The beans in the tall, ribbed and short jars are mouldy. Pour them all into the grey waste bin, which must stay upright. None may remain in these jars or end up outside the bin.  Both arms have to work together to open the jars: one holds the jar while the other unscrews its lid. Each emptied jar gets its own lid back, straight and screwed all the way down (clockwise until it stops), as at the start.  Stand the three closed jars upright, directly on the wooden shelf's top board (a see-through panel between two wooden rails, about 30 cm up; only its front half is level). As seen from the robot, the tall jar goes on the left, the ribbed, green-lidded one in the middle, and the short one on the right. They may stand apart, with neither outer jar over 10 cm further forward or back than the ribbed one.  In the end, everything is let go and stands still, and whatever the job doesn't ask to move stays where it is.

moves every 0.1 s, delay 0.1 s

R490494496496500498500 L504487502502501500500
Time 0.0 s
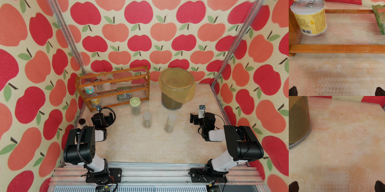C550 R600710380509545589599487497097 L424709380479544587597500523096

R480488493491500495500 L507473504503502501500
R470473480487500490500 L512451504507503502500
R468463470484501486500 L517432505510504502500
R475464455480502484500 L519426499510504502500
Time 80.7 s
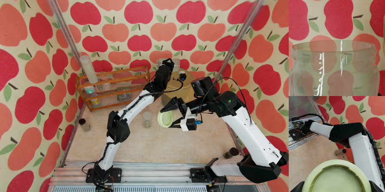C550 R521622318410539481456423546078 L538624416530501595488599503080

R506524488484499489490 L489473499509492514490
R506523488484499489490 L490473497509493513490
R507519488486499491490 L491472497509494512490
R507513489489500493490 L492472496509494512490
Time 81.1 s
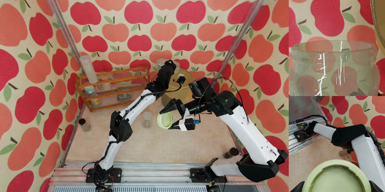C550 R521625317412542478453427550078 L538627416526506596471596502080

R507510489491500494490 L492472496508494512490
R507508489492500495490 L492472496508494512490
R507508489492500495490 L491471497508495508490
R507508489492500495490 L490470497509496504490
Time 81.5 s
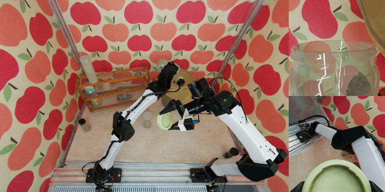C550 R521627317412543477452429552078 L539629416523511597455589501080

R507507489493500495490 L490468497509496499490
R507506489493500495490 L490466497509496496490
R507506489493500495490 L490465497509497495490
R507506489493500495490 L491465497509497495490
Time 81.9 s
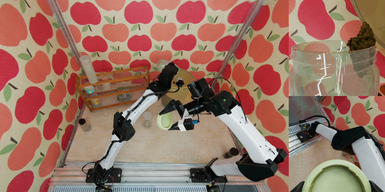C550 R521627317412543477452429552078 L539630416522513597450586500080

R507506490493500495490 L491465497509497494490
R507506490493500495490 L491465497509497494490
R507505491494500496490 L491465497509497494490
R506504491494500496490 L491465497509497494490
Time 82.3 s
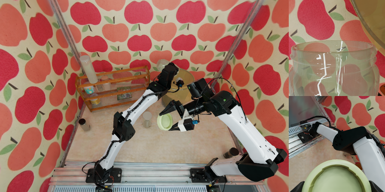C550 R521627317413543477451430553078 L539630416522513597449586500080

R506504492494500496490 L491465497509497494490
R506504492494500496490 L491465497509497494490
R506504492495500496490 L492466497509497494490
R505503492495500497490 L493468497508498494490
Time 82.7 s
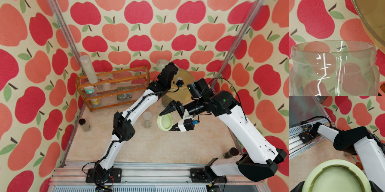C550 R522628316413543476451431553078 L538629416521512597449586501080

R505503492495500497490 L495473497507499494490
R505503493495500497490 L496479497505500495490
R505503493495500497490 L497482497504500496490
R505503493495500497490 L497483497504500496490
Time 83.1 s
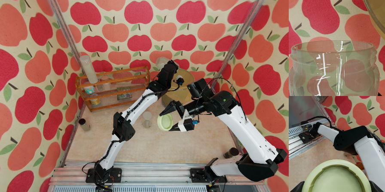C550 R522628316413543476451431553078 L537625416520508598451587503080

R505503493495500497490 L497483497504500496490
R505503493495500497490 L497484497504500496490
R505503493496500497490 L497484497504500496490
R504502494497500498490 L497484497504500496490
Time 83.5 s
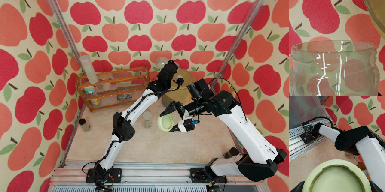C550 R522628316414544475450433555078 L537625416520508598451587503080

R503500496 L497485497503500497490
R502500497 L497485497503500497490
R502499497 L497486497503500497490
R502499498 L497486497503500497490
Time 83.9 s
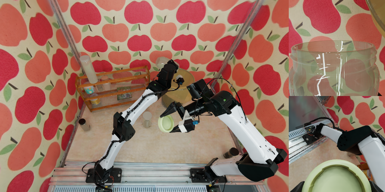C550 R523629315414545475449434556078 L537625416520507598451587504080

R502499498 L497485497503501493490
R502499498 L497484498503502488490
R501499498 L496483498502503481490
R501499498 L495483497502505475490
R501499498 L493478494502506471490
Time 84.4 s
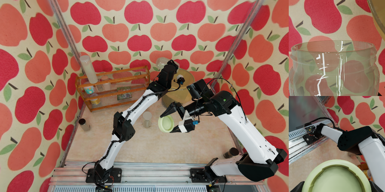C550 R523629315414545475449435556078 L538626417520506598457590503080

R501499498 L492472493503507467490
R501499498 L488467493503507465490
R501499498 L485466493502508465490
R501499498 L479469489500510466490
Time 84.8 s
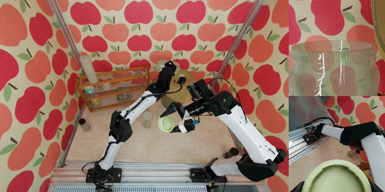C550 R523629315414545475449435556078 L538627416525503597479598502080

R501499498 L474471485499513468490
R501499498 L467475478496515473490
L464476473495516478490
L468476472496515482490
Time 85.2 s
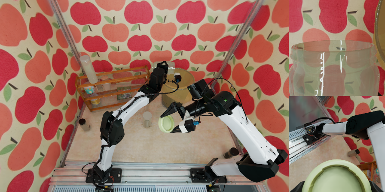C550 R523628315414545475449434556078 L530627413533503594502600496080

L471482469495515487490
L475492466494516491490
L475502464492517495490
L475510463490516497490
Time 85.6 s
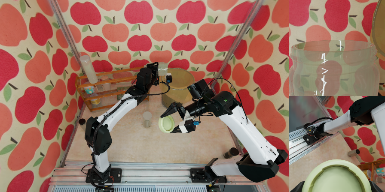C550 R523628314414545475449435556078 L518624403545506589511599488080

L475514463489516497490
L476518462488516498490
L486514471491513498490
L487515471490513497490
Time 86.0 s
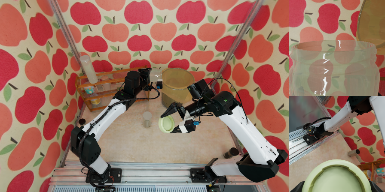C550 R523628314414545475449435556078 L510627395554512583510597479080

L487518468489514495490
L481524462487515495490
L478523459485516492490
L480520457485517489490
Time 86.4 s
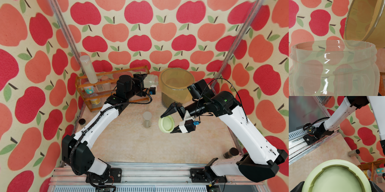C550 R523628314414545475449435556078 L504633387562518576510595469080

L488515464487515489490
L492516464486517487490
L494517463484518486490
R500501509 L495521458482519484490
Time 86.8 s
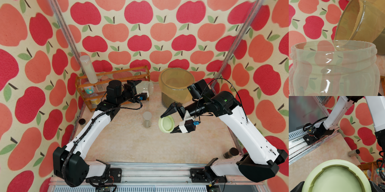C550 R523628314414545475449435556078 L497637377572520567515589458080

R501501517 L499519454482519483490
R501502528 L508518451481519484490
R501503536 L514519451481519485490
R501503529 L513515461484516488490
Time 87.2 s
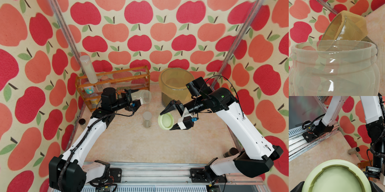C550 R523629320415546475449435556078 L496644365582520553520578441080

R499506522501498504490 L515518462484514491490
R497508515502498505490 L517520464484512493490
R495508515503498506490 L518521463485511494490
R495508515503499506490 L514518468487510495490
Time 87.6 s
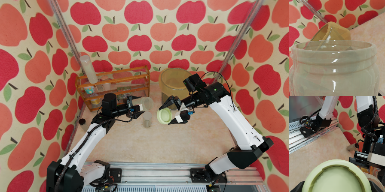C550 R522632327415546475449435556078 L500650356588520543519568429080

R493508514504499506490 L510516475488508495490
R493510513503500506490 L508514479489506496490
R493508510504500506490 L508514480490506496490
R494504507504500507490 L507512481491506497490
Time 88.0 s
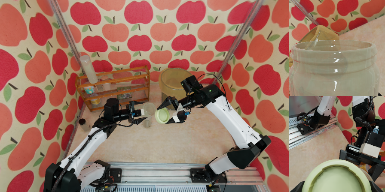C550 R520637330414545476450434555078 L503654349591520537518561423080

R495499504504500507490 L506510484492505497490
R495497503504500507490 L505509485492505498490
R495497503503499506490 L505510485493505498490
R495499503503499505490 L504511485493505498490
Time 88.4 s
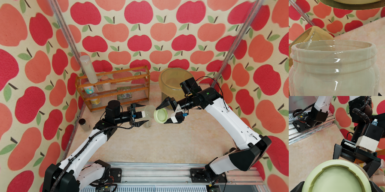C550 R519639332412543478452431554078 L504656346592521534517557420080

R495499501502499505490 L504512486493504498490
R496499500501499504490 L503509488494504498490
R498496499501499504490 L502506490495504499490
R499493498502499504490 L501504492496503499490
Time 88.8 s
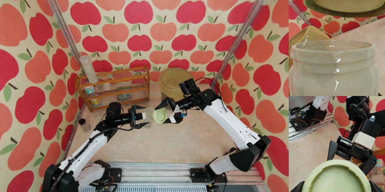C550 R518641333412542479454430554078 L505658344592521532516554418080

R499494497501498504490 L501504492496503499490
R500495497501498503490 L501504493496503499490
R500496497500498503490 L501505493496503499490
R500496497500498503490 L501505493496503499490
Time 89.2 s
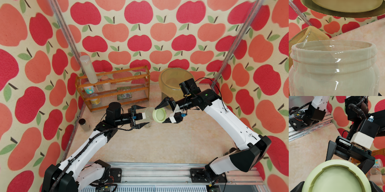C550 R518640333411542479454429553078 L505657344592521532516554417080

R500496497500498503490 L501505493496503499490
R500496497500499503490 L501505493496503499490
R500496498500499503490 L501505493496503499490
R500496498 L501505493496503499490
R500496499 L501505493497503499490
R500496499 L501504493497504499490
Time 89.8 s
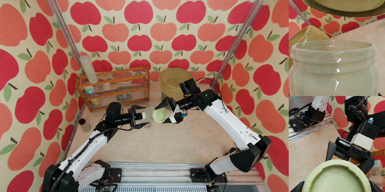C550 R518640333411541479454429553078 L505658344592521532517553417080

R500497499 L501504493498504499490
R500497499 L502504493498503499490
R500497498 L501504494498503500490
R500497498 L501504494497503500490
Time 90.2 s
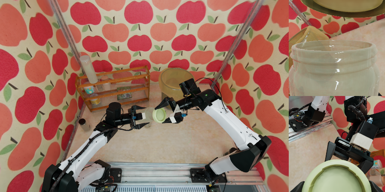C550 R518640333411541479455428553078 L505658344593521531516553417080

R500497498 L501504495497503500490
R500496498 L501503494498503500490
R500497498 L501503494498503500490
R500497499 L501504494497503500490
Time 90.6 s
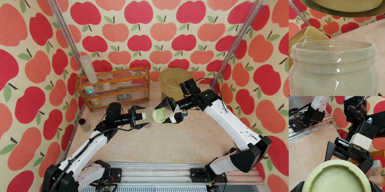C550 R518640333411540479455428553078 L505658344593521531516553417080

R500498499 L501504494497503500490
R500498499 L501504495497503500490
R500498499 L501504494497503500490
R500498499 L501504494497503500490
R496505503504500505490 L501504494497503500490
R493513507508501510490 L501503494498503500490
R490514508509501509490 L501504494497503500490
R488508511509501509490 L501504495498503500490
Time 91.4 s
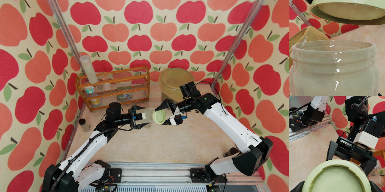C550 R518644332410537480458426552078 L505658344593521531516553417080

R486499512508500507490 L501503495498502500490
R488500511505500504490 L501504495498502500490
R488497511504500503490 L501504496498502500490
R488499513 L500504496498502500490
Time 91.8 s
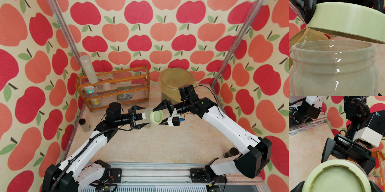C550 R515646334407533482462421548078 L505658344593520531516553417079

R487499515500501500490 L500504496498502500490
R487496515500501499490 L500504496498502500490
R488496516498502496490 L500504496498502500490
R491498515496503494490 L501504496498502500490
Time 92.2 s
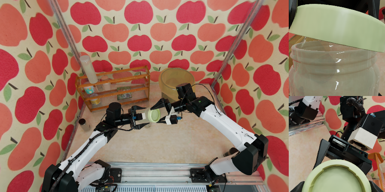C550 R511645336407532480462421548078 L505658344593520531516553417080

R493502514493503491490 L501504495498502500490
R494504513492503490490 L501504495498503500490
R494507512492504490490 L501505495498503500490
R495511511492504490490 L502506494498503501490
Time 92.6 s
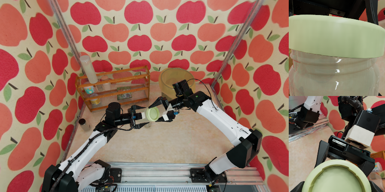C550 R510644337410536476457429556078 L505657344593520532517553417079

R496513509493506493490 L502506494498503501490
R497514508493507495490 L502505494498503501490
R498512508494510498490 L502505494498503501490
R500509507494512501490 L502504495
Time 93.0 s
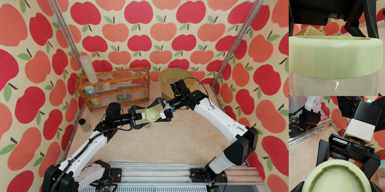C550 R509646337411538475456437563078 L505658344593521531516552416079

R500505507497510501490 L502500497
R499502509499508500490 L501498499
R498503511500506498490 L500498500
R498503511502505498490 L500498500
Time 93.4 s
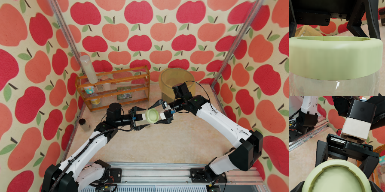C550 R509647337409534478461440570078 L505659342593522529515550415079

R498503511503504498490 L501498500
R498503511504504499490
R499503510504504499490 L501498499
R499503510504504499490
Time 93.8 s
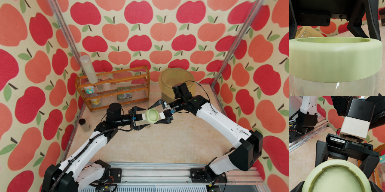C550 R509647337409534479461441571078 L505659342593522529515550415079

R499503510504503499490
R499503510504503499490
R499503510504503499490
R499503510504503499490
R499503510504503499490
R499503510504503499490
R498503509504503499490
R498503509504503499490
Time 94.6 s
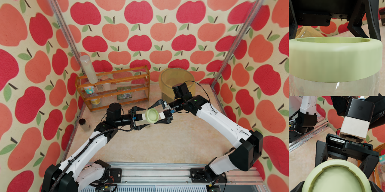C550 R509647337408534479462440571078 L505659343593522529515550415079

R498503508503502499490
R499503507503502499490
R499503507503502499490
R499503506503502499490
R499503506503502499490
R499503506503502499490
R499503506503502499490
R499503507503502499490
R499503507503502499490
R498503504499506501490
R497504503495511503490
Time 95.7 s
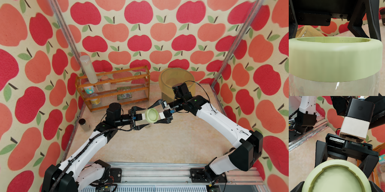C550 R509647337408534480462440570078 L505659343593522530515551415079

R497503504493514504490
R497502505490515504490 L501498499
R497501507489515504490 L500497501
R497501508488515505490 L500497501
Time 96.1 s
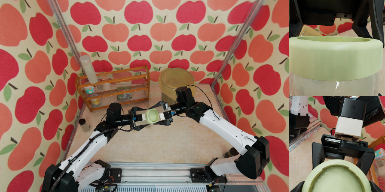C550 R509648336405528488473441576078 L505659342593522528513551415079

R497502508488516505490 L500497501
R497501508488516505490 L500497502
R497502508487516505490 L500497502
R497502508487516505490 L500497502
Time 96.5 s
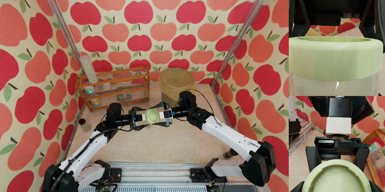C550 R509648336402522498486448584078 L505659342593522528513551415079

R498500508486518506490 L500497502
R499499508484521507490 L500497502
R500498507483522508490 L500497502
R501497507482523509490 L499498502
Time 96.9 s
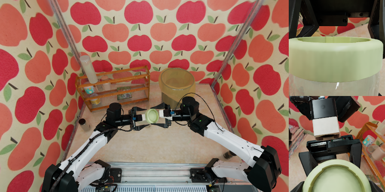C550 R509647337402516511503458591078 L505659342594522527513551415079

R501497507481523510490 L499498503
R502497507481523510490 L499499503
R503496507481523511490 L499499503
R503496506481523511490 L498500503
